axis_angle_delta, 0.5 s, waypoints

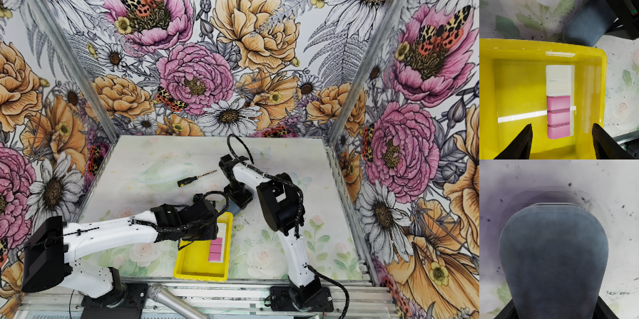R 348 -89 26, -2 -2 -100, -70 -71 3, 60. L 188 14 113, 32 -28 -90, -3 -96 29, 63. Camera -129 -93 895, 64 0 -77, 2 -100 1

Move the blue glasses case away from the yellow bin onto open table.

right position: 6.7 -14.1 2.3; rotation: 0.20 -0.44 0.87 3.6; gripper: 2.8
left position: 7.7 -8.7 2.9; rotation: 0.00 -0.81 -0.59 12.7; gripper: 8.0
